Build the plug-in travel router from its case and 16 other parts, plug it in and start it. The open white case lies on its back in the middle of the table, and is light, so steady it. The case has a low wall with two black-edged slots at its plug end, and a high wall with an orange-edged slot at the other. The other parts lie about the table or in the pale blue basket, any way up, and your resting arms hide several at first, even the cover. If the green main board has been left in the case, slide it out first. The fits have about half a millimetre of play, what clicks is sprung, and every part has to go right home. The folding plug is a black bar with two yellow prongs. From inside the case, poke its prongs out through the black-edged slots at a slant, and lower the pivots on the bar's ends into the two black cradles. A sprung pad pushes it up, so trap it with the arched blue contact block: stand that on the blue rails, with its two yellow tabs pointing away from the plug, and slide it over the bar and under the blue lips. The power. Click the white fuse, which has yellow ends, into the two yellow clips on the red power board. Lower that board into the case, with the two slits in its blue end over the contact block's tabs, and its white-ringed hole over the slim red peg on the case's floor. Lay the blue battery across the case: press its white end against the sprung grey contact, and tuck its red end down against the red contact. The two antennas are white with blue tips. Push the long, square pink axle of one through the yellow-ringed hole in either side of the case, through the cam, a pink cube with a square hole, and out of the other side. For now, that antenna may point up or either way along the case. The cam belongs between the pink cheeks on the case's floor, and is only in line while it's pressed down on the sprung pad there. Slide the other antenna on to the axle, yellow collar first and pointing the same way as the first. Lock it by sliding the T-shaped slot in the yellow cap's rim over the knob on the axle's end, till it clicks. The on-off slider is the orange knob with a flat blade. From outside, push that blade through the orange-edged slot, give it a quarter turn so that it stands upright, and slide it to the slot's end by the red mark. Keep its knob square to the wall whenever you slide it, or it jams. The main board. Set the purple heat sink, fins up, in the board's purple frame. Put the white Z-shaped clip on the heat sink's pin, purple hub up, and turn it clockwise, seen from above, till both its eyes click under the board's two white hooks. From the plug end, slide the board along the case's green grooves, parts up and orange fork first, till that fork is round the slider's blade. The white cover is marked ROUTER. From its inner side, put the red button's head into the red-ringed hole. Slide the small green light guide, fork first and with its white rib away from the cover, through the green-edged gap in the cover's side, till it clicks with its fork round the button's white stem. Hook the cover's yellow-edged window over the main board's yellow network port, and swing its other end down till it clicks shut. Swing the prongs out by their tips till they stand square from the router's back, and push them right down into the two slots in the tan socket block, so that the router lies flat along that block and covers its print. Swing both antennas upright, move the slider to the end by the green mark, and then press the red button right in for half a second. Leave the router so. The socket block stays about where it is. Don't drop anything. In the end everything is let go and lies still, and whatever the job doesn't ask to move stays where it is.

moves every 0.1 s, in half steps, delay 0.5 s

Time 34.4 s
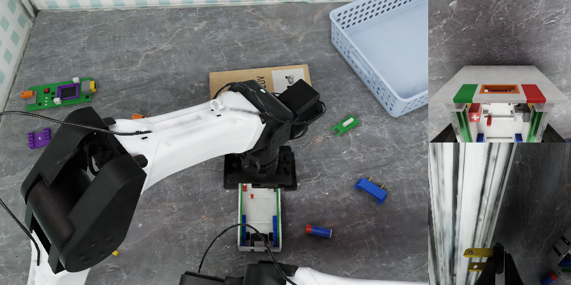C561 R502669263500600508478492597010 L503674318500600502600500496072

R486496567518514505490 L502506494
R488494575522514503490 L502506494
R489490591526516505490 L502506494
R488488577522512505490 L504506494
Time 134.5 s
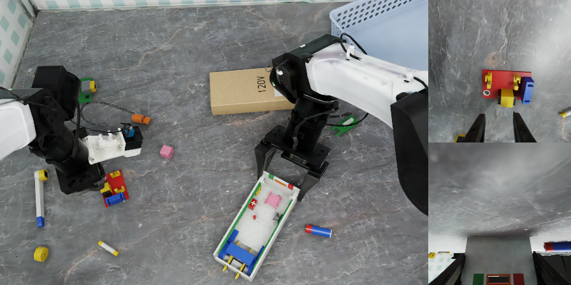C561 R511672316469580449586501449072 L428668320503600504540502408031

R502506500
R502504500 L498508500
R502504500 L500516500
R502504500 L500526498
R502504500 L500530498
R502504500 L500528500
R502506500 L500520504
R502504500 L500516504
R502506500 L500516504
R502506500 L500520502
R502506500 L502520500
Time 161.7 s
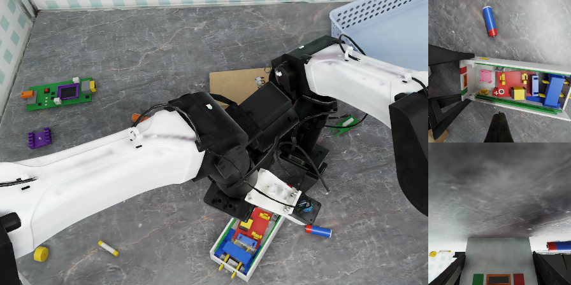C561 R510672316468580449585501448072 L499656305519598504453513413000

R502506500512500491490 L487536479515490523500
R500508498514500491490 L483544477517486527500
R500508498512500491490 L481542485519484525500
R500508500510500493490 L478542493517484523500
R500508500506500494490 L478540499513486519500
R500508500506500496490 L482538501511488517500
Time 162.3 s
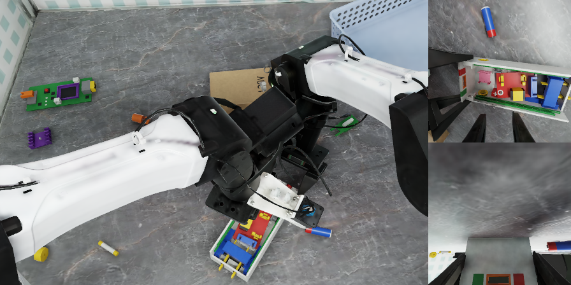C561 R510672316468580449585501448072 L499656303516598507453513413030

R500508500 L484540499511488517500
R500508500 L484544495509490520500
R500508500 L482548493509490522500
R500508500 L480544497507490518500
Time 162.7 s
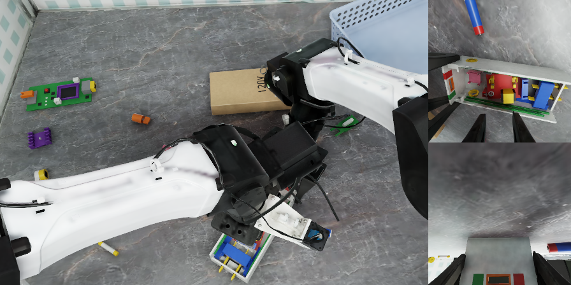C561 R510673315471584453585500448072 L499659299507599515455516412030

R500508500 L480540497505492516500
R500508500 L480536499505492516500
R500508500 L482534499505494514500
R500508500 L484532499503496512500
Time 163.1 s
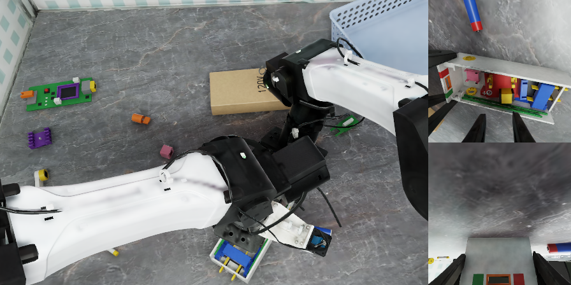C561 R510673315472584454585500448072 L498660298502598519457518412030

R500508500 L484530501503496512500
R500508500 L484530501501496512500
R500508500 L484530501501496512500
R500508500 L486526499501498510500
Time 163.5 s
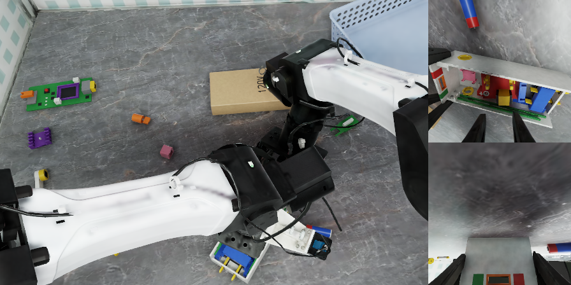C561 R510673315472584454585500448072 L498662297499598522459519411030

R500508500 L492516500
R500508500 L498506500
R500508500
R500508500
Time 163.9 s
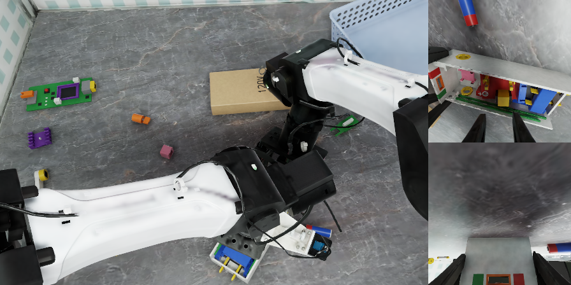C561 R510673315472584454585500448072 L497663297497597522459519411030

R500508500
R500508500
R500508500
R500508500
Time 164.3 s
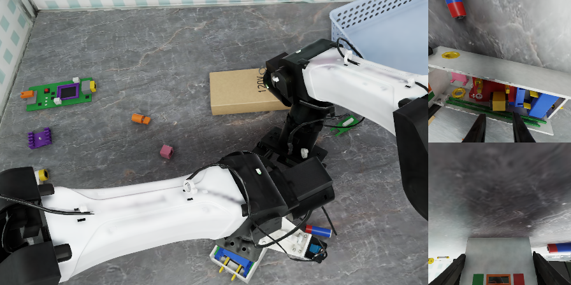C561 R510673315472584454585500448072 L496666297493597523459518411030

R500508500
R500508500
R500508500
R500508500
R500508500
R500508500
R500508500
R500508500
R500508500
R500508500 L500504504
R500508500 L498508506
R500508500 L498516508
R500508500 L498522508500500502500
R500508500 L500518508
R500508500 L501516510
R500508500 L501514510
R500508500 L499512510
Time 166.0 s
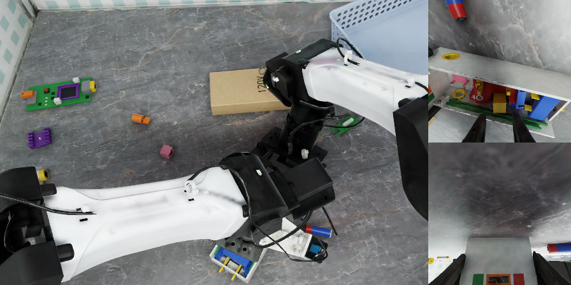C561 R510673315472584454585500448072 L496667297493597523459518411030

R500508500 L499512512
R500508500 L497512512
R500508500 L497510510
R500508500 L496508508
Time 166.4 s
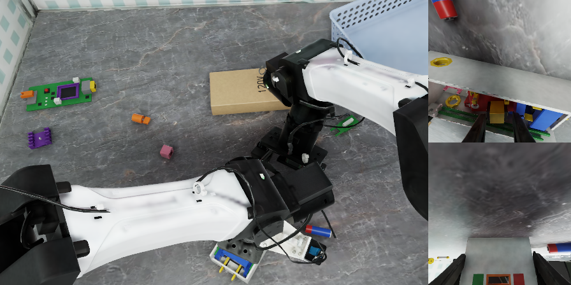C561 R510673315472584454585500448072 L496670297492597523459517410030

R500508500 L498504508
R500508500 L496502508
R500508500 L496502508
R500508500 L496500508
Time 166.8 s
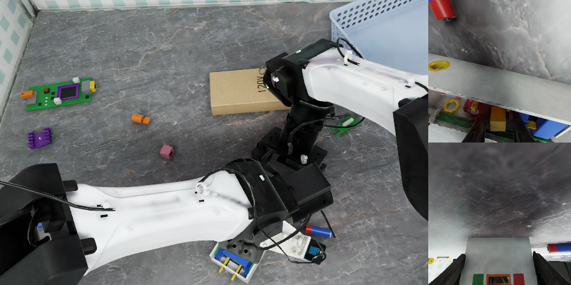C561 R510673315472584454585500448072 L496672298493597523459518410030

R500508500 L496500506
R500508500
R500508500
R500508500
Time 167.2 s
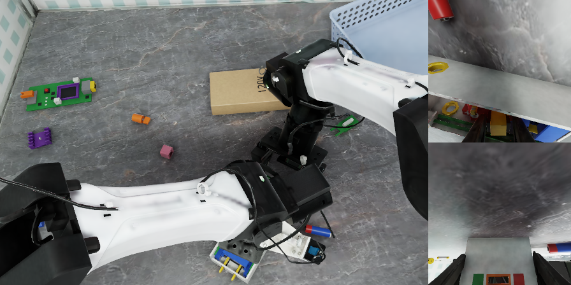C561 R510673315472584454585500448072 L496672298493597523459518410030

R500508500
R500508500
R500508500
R500508500
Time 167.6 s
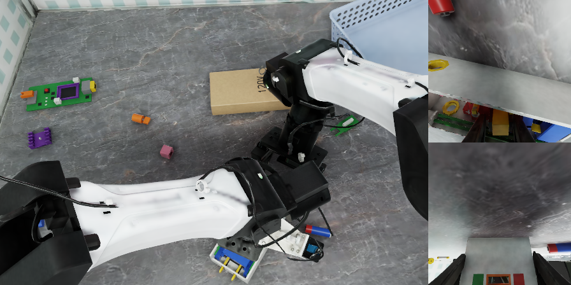C561 R510673315472584454585500448072 L496673299493597523459518411030

R500508500
R500508500 L500500500500500500494
R500508500 L500500500500500500494
R500508500 L500500500500500500488
R500508500 L500500500500500500488
R500508500 L500500500500500500488
R500508500 L500500500500500500494
R500508500 L500500500500500500494
R500508500 L500500500500500500494
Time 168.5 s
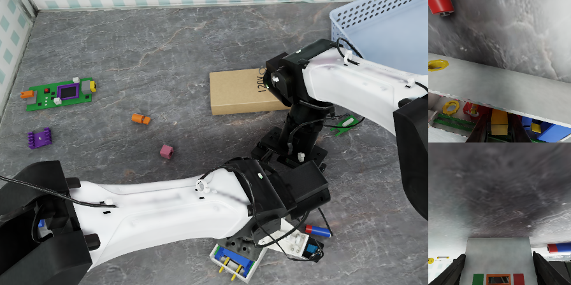C561 R510673315472584454585500448072 L496673299492597523459518411025

R500508500 L500500500500500500504
R500508500
R500508500
R500508500
